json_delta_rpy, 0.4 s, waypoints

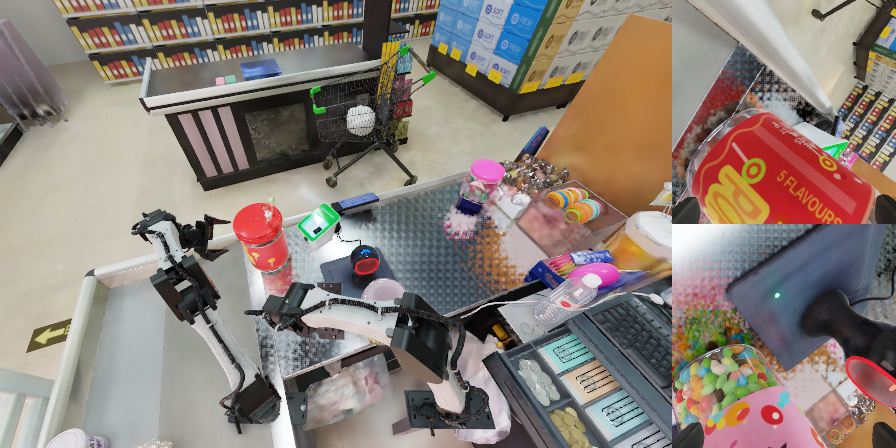R 221 45 127, 53 -41 -74, 83 6 56, 93. L 468 432 116, 54 -61 -59, 64 -15 75, 94. Camera -90 42 842, 64 2 -76, 1 -100 -2

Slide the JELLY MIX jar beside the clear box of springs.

{"right": {"position": {"x": -34.6, "y": -22.3, "z": -23.7}, "rotation": {"roll": -9.6, "pitch": 0.5, "yaw": 4.1}, "grip": 1.00}, "left": {"position": {"x": 26.9, "y": -19.1, "z": -10.8}, "rotation": {"roll": 0.4, "pitch": -3.5, "yaw": -4.9}}}
